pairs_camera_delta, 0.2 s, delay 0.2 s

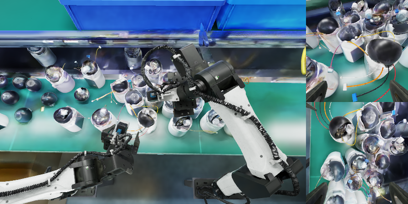R 71 -17 603, -27 14 95, -15 -98 11, 94. L -108 114 686, 22 -59 78, 95 31 -4, 94. Camera 825, 0 -39 -92

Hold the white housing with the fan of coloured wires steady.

R: position x=-48 y=+17 z=+14 rotation rx=+0.7 ry=-2.8 rz=-22.1 | L: position x=+31 y=+30 z=+26 rotation rx=+9.1 ry=+5.5 rz=-3.3
